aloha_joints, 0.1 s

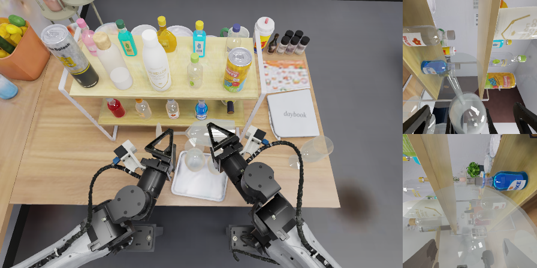R joints 37 43 32 4 5 89, 263 -50 298, 84 53 -12, -9 -8 -99, 76. L joints -56 40 29 9 -36 -90, 239 54 306, 94 -34 -3, 2 -3 100, 93. Camera 46 -16 828, 38 -1 -93, 1 -100 2
[-0.978, 0.700, 0.507, 0.155, -0.634, -1.572, 1.00, 0.649, 0.746, 0.566, 0.062, 0.083, 1.560, 0.81]

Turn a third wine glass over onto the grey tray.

[-0.929, 0.749, 0.526, 0.218, -0.560, -1.570, 1.00, 0.656, 0.717, 0.553, 0.142, 0.099, 1.570, 0.74]
